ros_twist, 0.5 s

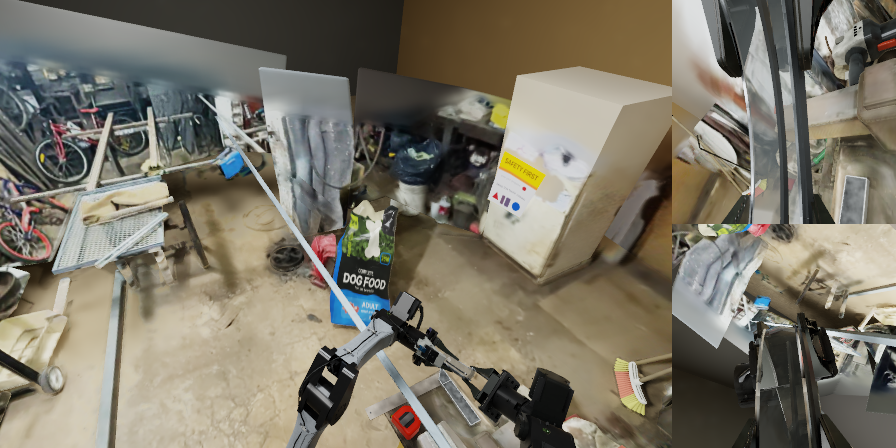R 486 71 274, 23 87 -44, -88 -1 -48, 32. L 515 128 220, 28 -93 -23, -78 -8 -62, 32. Camera -32 -7 1067, 54 57 -62, 73 -69 0

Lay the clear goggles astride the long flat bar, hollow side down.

right_twist: {linear: {x: 0.000, y: 0.001, z: -0.003}, angular: {x: 0.00, y: 0.01, z: 0.00}}
right_gripper: {position: 0.025}
left_twist: {linear: {x: -0.002, y: 0.002, z: 0.001}, angular: {x: 0.00, y: 0.00, z: 0.01}}
left_gripper: {position: 0.058}
